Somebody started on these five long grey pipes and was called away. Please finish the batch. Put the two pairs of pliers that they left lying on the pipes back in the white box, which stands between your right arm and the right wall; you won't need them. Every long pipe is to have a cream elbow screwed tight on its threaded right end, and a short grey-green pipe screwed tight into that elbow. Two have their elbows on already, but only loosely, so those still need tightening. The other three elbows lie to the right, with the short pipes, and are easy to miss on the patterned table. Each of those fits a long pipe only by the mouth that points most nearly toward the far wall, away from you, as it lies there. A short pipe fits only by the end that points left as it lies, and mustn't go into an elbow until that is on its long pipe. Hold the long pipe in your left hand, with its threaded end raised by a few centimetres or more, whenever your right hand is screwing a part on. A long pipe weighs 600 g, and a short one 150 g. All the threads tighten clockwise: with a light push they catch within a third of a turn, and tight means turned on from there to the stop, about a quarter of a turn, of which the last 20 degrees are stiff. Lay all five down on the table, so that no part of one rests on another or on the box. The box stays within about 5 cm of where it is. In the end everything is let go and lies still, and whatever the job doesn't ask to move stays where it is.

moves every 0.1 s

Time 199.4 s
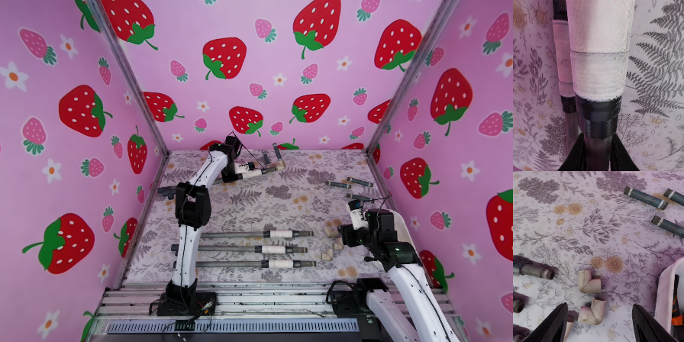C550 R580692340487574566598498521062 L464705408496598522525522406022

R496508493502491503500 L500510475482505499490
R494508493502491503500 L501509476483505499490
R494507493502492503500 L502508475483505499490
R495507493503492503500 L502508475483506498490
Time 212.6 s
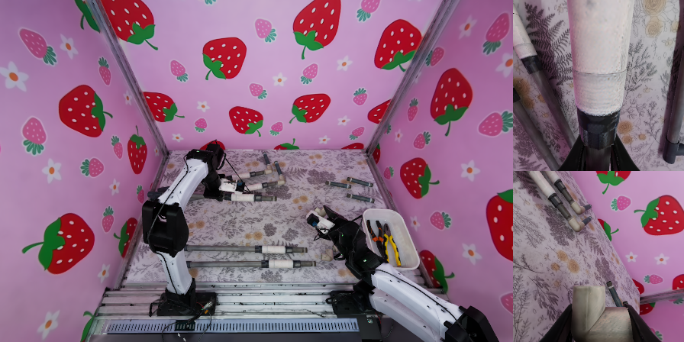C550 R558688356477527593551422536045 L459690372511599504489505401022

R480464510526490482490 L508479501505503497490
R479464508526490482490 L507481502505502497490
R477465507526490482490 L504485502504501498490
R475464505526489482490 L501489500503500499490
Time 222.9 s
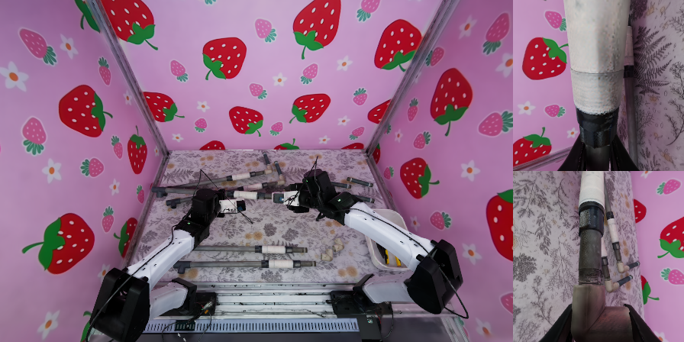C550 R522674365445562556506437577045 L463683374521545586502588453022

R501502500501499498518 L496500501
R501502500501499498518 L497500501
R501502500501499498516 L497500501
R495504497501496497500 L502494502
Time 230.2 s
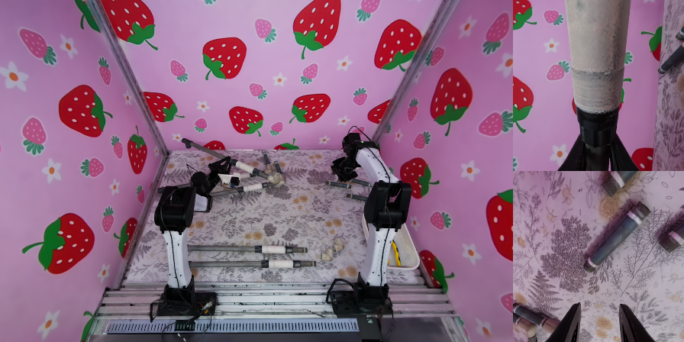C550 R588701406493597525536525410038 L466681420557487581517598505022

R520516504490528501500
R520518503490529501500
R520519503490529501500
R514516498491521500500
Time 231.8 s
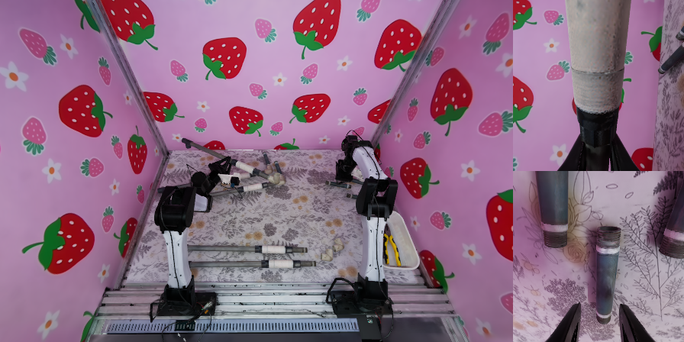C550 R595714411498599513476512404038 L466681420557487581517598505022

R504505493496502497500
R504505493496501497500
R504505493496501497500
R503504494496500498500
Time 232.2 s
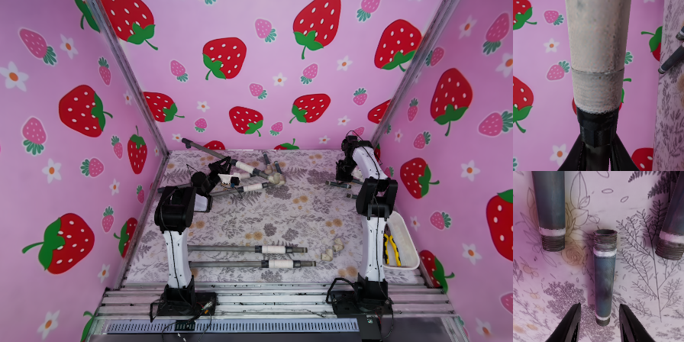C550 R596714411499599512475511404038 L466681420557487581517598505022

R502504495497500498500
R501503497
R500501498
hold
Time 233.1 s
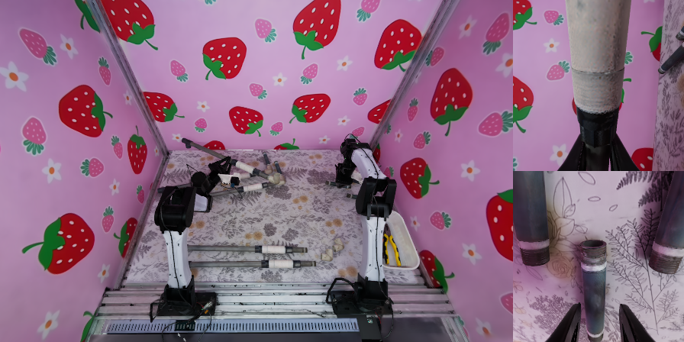C550 R597719408501600507474507404038 L466681420557487581517598505022

R501517506
R501511508
R500510506
R500512504
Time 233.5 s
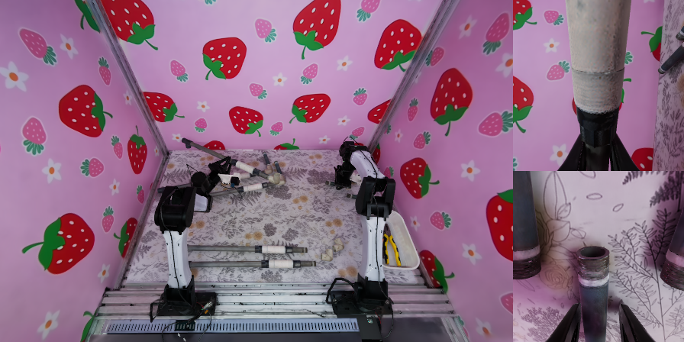C550 R597722409501600508474508404038 L466681420557487581517598505022

R500512504
R500512504
R500514503
R500514503
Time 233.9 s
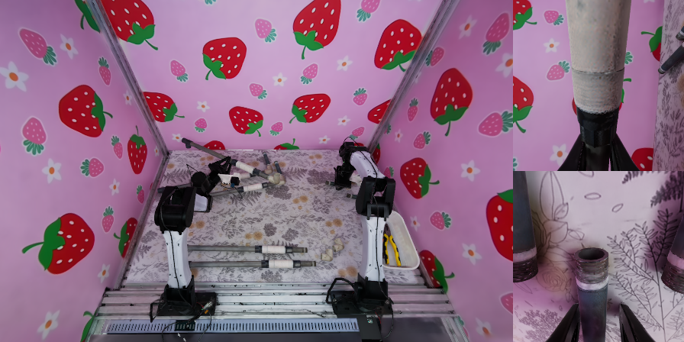C550 R597723409501600508474508404038 L466681420557487581517598505022

R500514503
R500514503500500501462
R500514503500500501462
R500514504500500501480
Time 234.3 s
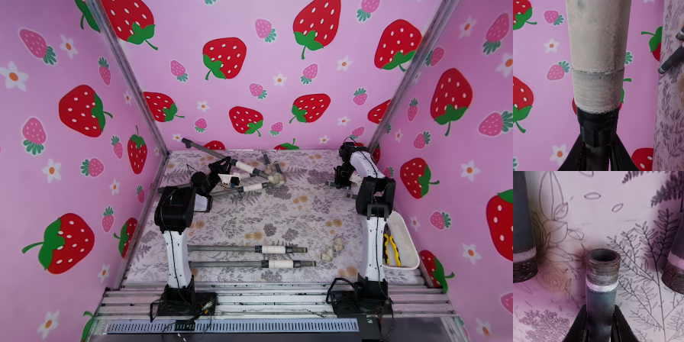C550 R597723409501600508474508404021 L466681420557487581517598505022

R500514503500500501480
R500513503500500501480
R500491503
R500468502
R500456502502500501490
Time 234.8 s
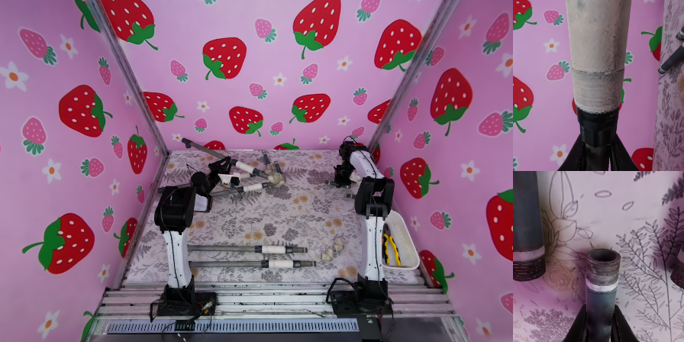C550 R597722411501600509474509404021 L466681420557487581517598505022

R500446498504500501490
R499453494504500501490
R499460495504500501490
R500461498505500500490
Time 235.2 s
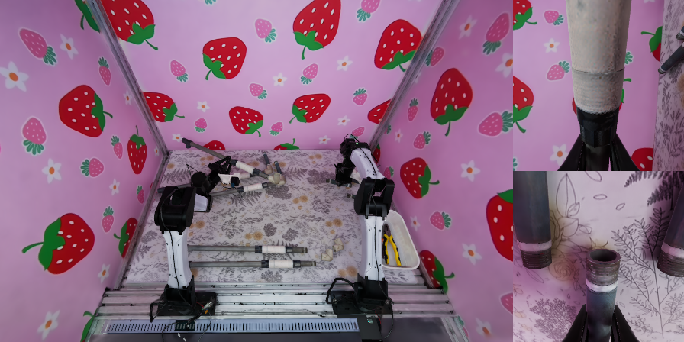C550 R597719410501600506474506404021 L466681420557487581517598505022

R500461500506500500490
R500461501507500500490
R500461502507500500490
R500464503507500500490
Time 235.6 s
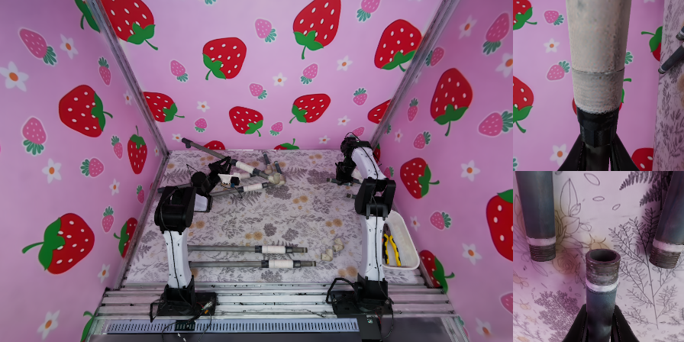C550 R597715409501600508475508404021 L466681420557487581517598505022

R500473502505500500490
R500485502503500501490
R500497501
R500504500
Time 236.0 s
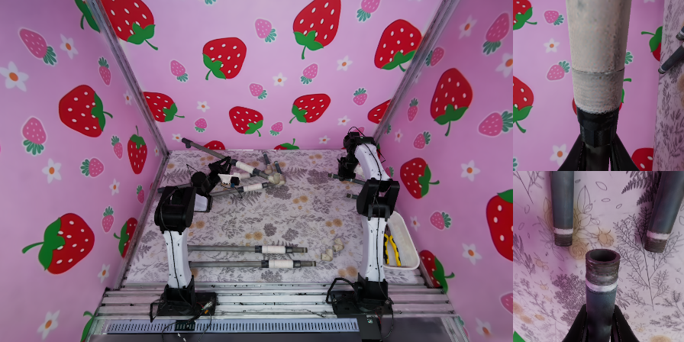C550 R597708410501599512474512404021 L466681420557487581517598505022

R499505501
R499505501
R499504501
R500504501
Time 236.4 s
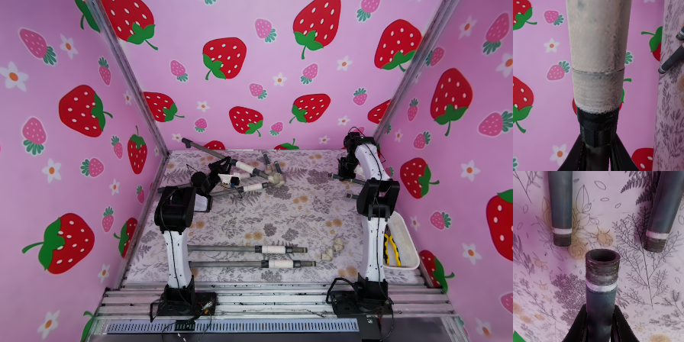C550 R597708410500599512474512404021 L466681420557487581517598505022

R500504501
R500504501
R500504501
R500504501
R500496499506495503490
R499488496513491506490
R496478493519487508490
R494459501527485509490
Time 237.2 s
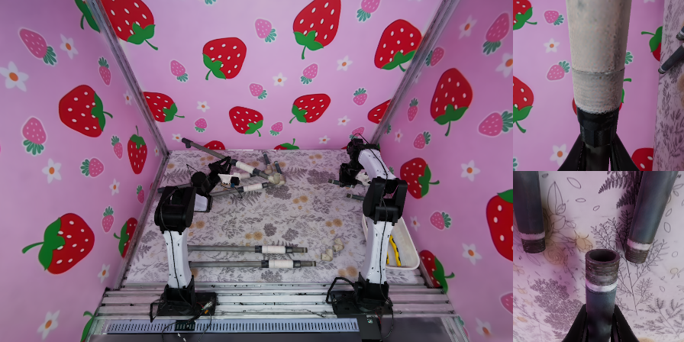C550 R596711404493599515479513403021 L466681420557487581517598505022

R488451512533483509490
R482455514533481509490
R478464511530480508490
R476469509529479508490
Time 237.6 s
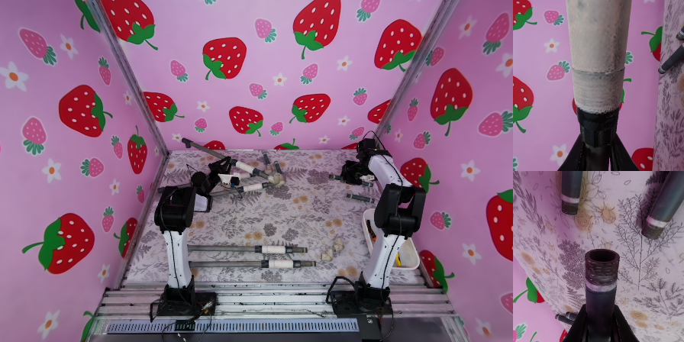C550 R593701403481591537490536407021 L466681420557487581517598505022

R475468509529479507490
R474464509531479507490
R473460509532479506490
R472458509533479506490
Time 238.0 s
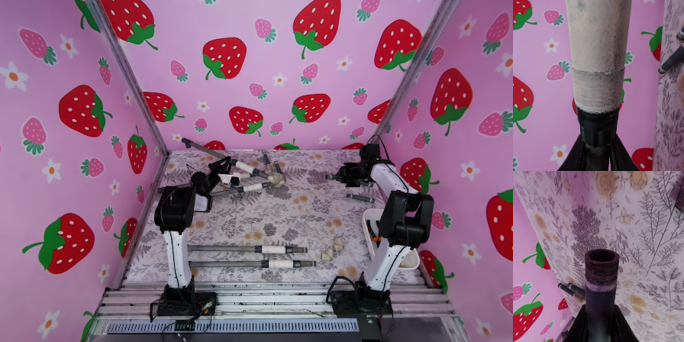C550 R586696402467580550502554416021 L466681420557487581517598505022

R472458508533479506490
R471458507533479505490
R470458506533479505490
R470457505534478504490
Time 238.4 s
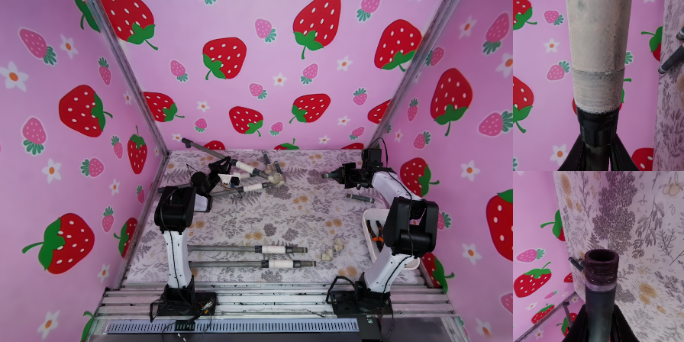C550 R580690402453565560510571431021 L466681420557487581517598505022

R468455504535478504490
R467454502535477503490
R466454501535477503490
R464453499536477502490
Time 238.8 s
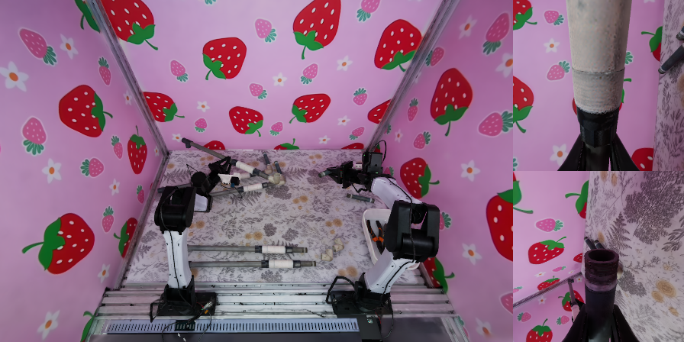C550 R573684403441548564516585451020 L466681420557487581517598505022

R463453497536477502490
R463453495536477501490
R463452494537478501490
R463452492538478501490
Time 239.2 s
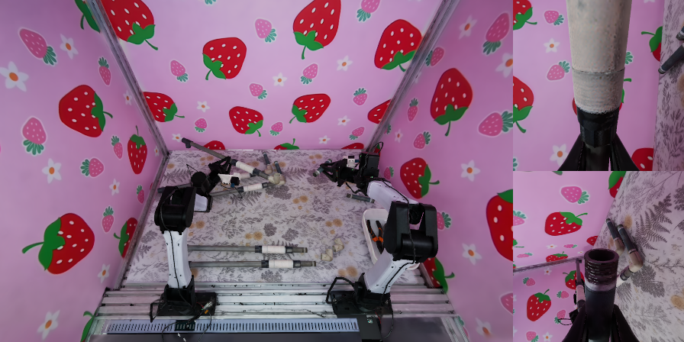C550 R564678403429532562521595475020 L466681420557487581517598505022

R463453490537478500490
R464453489538478500490
R464456489538479499490
R464461488537479499490
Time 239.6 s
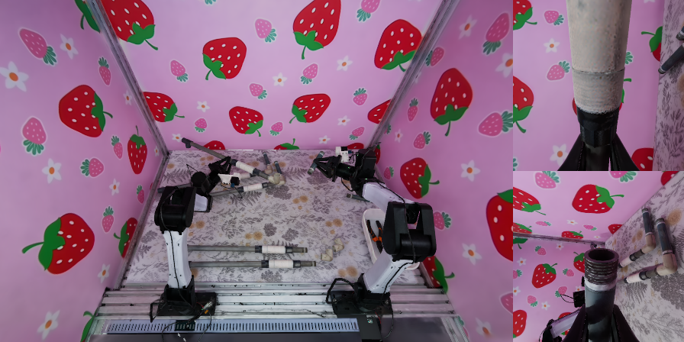C550 R556669402419517557522598502020 L466681420557487581517598505022

R464467487535480499490
R464472487534480499490
R465472487534481499490
R465469487535482499490
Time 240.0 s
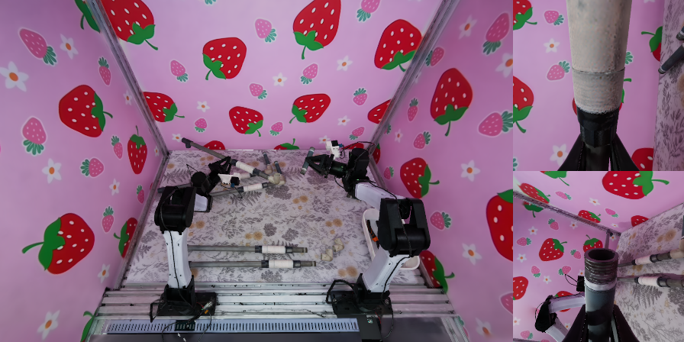C550 R545663399410503543518593531020 L466681420557487581517598505021

R465466488537482498490
R465463488538483498490
R465464487538484498490
R466467486537484499490
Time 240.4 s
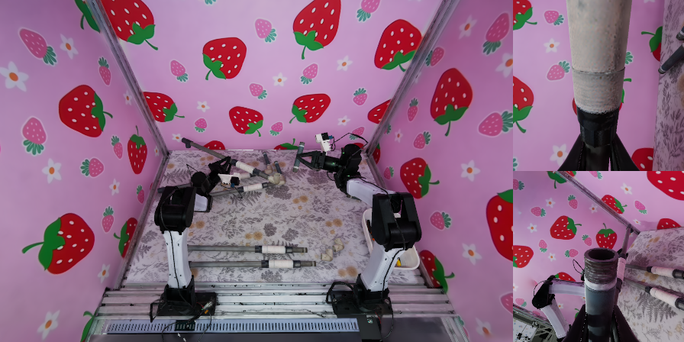C550 R536656398404496529513583555020 L466681420557487581517598505022

R466471486536485499490
R467473487535486499490
R476480489528490499490
R479482489526491499490
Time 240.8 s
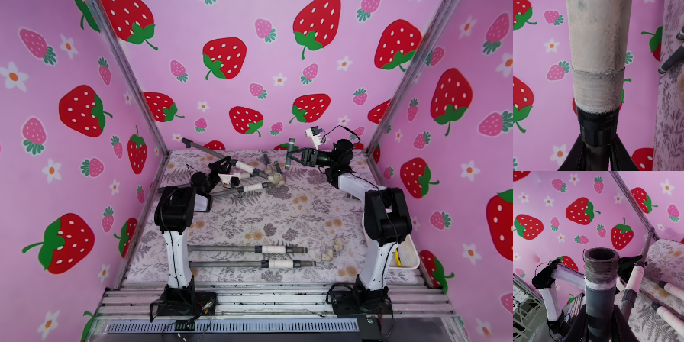C550 R526649395401491513504565576020 L466681420557487581517598505022

R481486490523492500490
R480488492522493500490
R481491492519494500490
R485496492517494500490
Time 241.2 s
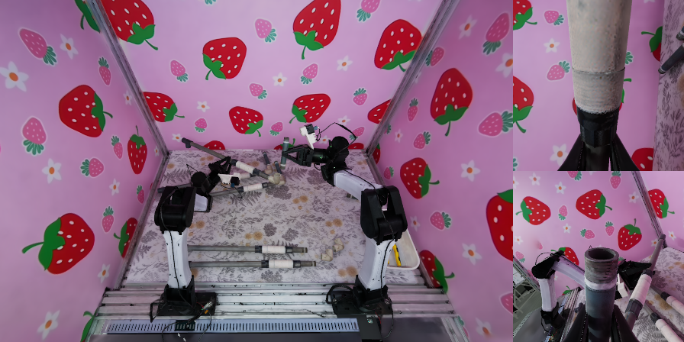C550 R521646393400491504498552585020 L466681420557487581517598505021

R490499493516495500490
R491503494515496500490
R491505493515496500490
R490504492515495500490
